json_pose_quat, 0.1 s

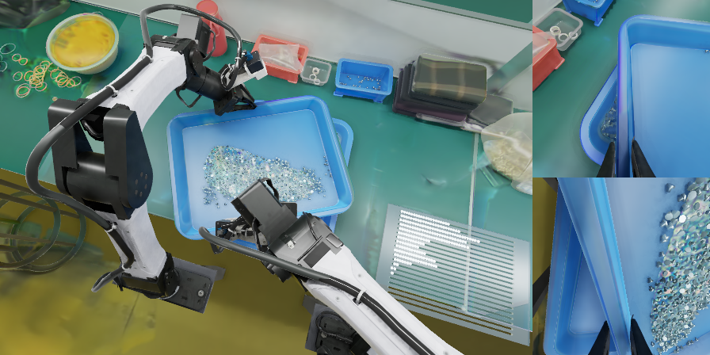R 186 26 99, 26 17 -95, 91 27 30, 16. L 446 162 102, 25 -66 -71, -87 -47 14, 13. Camera 94 17 700, 29 9 -95, 29 -96 0
{"right": {"position": [0.186, 0.026, 0.099], "rotation": [0.056, 0.586, 0.795, 0.147], "gripper": 0.016}, "left": {"position": [0.446, 0.162, 0.102], "rotation": [0.248, 0.806, -0.450, 0.293], "gripper": 0.013}}

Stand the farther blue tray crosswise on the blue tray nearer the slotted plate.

{"right": {"position": [0.185, 0.019, 0.116], "rotation": [0.104, 0.699, 0.684, 0.181], "gripper": 0.000}, "left": {"position": [0.460, 0.096, 0.120], "rotation": [0.287, 0.733, -0.544, 0.291], "gripper": 0.000}}
